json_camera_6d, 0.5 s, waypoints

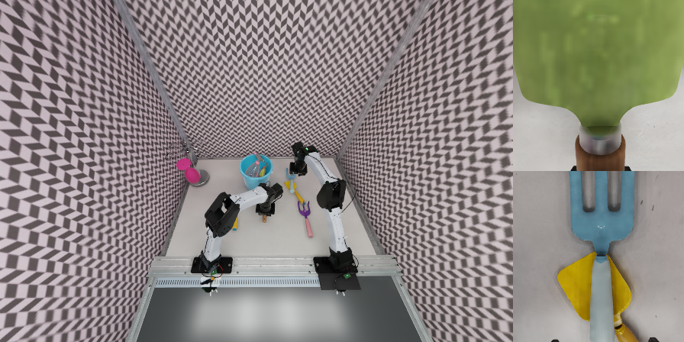R 251 21 975, -3 49 87, 99 10 -3, 50. L 49 254 877, 1 64 76, 99 9 -9, 23. Camera 888, -2 -64 -77
{"right": {"position": [0.251, 0.021, 0.975], "rotation": [0.103, -0.866, 0.490, 0.994, 0.104, -0.026], "gripper": 0.050}, "left": {"position": [0.049, 0.254, 0.877], "rotation": [0.122, -0.759, 0.639, 0.993, 0.086, -0.086], "gripper": 0.023}}

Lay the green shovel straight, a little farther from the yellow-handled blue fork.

{"right": {"position": [0.252, 0.022, 0.975], "rotation": [0.096, -0.867, 0.489, 0.995, 0.097, -0.024], "gripper": 0.050}, "left": {"position": [0.060, 0.272, 0.892], "rotation": [0.001, -0.771, 0.637, 1.000, -0.016, -0.021], "gripper": 0.000}}
